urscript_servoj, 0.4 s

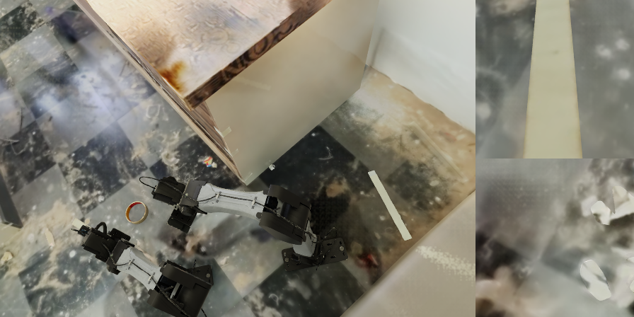R joints 62 97 80 -47 0 6, 189 145 148, 20 39 -90, 84 -54 -5, 91. L joints 54 49 25 -20 -1 2, 153 438 98, 40 58 -71, 80 -59 -3, 24. Camera -169 -163 1107, 46 10 -88, -16 -97 -20
servoj([1.0871, 1.6888, 1.3930, -0.8143, -0.0035, 0.1006]) # right
rq_move(2) # right
servoj([0.9511, 0.8568, 0.4277, -0.3546, -0.0134, 0.0332]) # left
rq_move(187) # left

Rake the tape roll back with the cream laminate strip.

servoj([1.0868, 1.8575, 1.4773, -0.6333, -0.0035, 0.0247]) # right
rq_move(0) # right
servoj([1.0202, 1.1631, 0.2659, 0.2629, 0.0175, 0.0078]) # left
rq_move(255) # left
